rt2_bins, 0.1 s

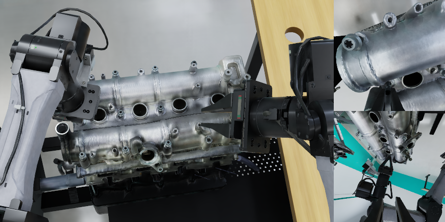R 289 -78 364, 28 74 -61, -93 7 -35, 19. L 366 160 213, 10 -2 -100, -19 -98 0, 9. Camera 0 2 987, 44 -2 -90, -1 -100 1

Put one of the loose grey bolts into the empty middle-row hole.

0 128 128 128 128 128 128 199 128 128 128 128 128 128 255
